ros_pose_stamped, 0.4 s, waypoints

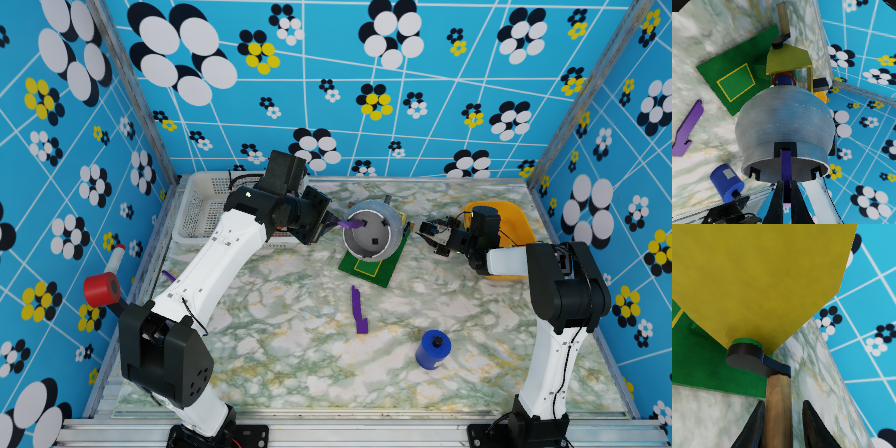R 505 -167 72, 63 68 -36, 71 -32 63, 28. L 375 74 262, 40 -63 -67, 53 -43 73, 7. Camera -126 86 876, 62 -2 -78, -1 -100 2
right_pose: {position: {x: 0.5050, y: -0.1667, z: 0.0718}, orientation: {x: -0.585, y: -0.583, z: -0.563, w: 0.022}}
right_gripper: {position: 0.0284}
left_pose: {position: {x: 0.3753, y: 0.0745, z: 0.2621}, orientation: {x: 0.842, y: 0.351, z: 0.072, w: 0.403}}
left_gripper: {position: 0.0071}

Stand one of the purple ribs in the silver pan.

right_pose: {position: {x: 0.5050, y: -0.1667, z: 0.0717}, orientation: {x: -0.585, y: -0.584, z: -0.563, w: 0.022}}
right_gripper: {position: 0.0277}
left_pose: {position: {x: 0.3816, y: 0.0727, z: 0.2614}, orientation: {x: 0.840, y: 0.349, z: 0.071, w: 0.409}}
left_gripper: {position: 0.0000}
